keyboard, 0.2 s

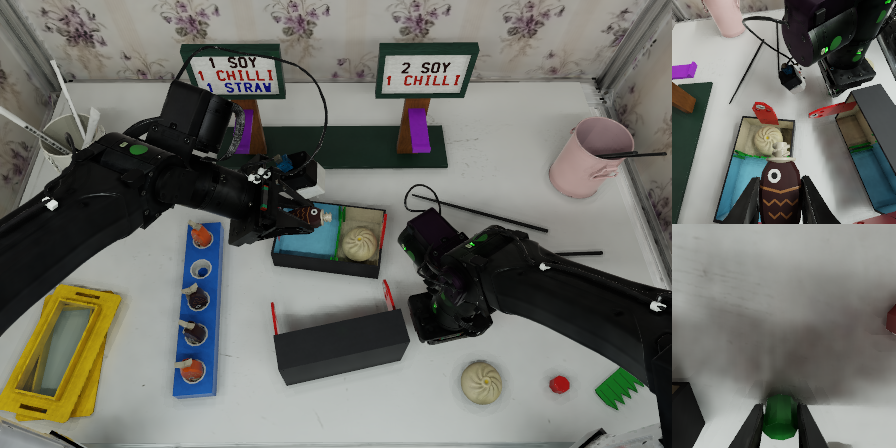R 152 697 206, -1 100 -1, 98 1 22, 22. L -44 528 308, 78 62 6, 0 10 -99, 27. Camera 717, 0 87 49, 100 0 0

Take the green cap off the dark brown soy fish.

R> x10 L> x6
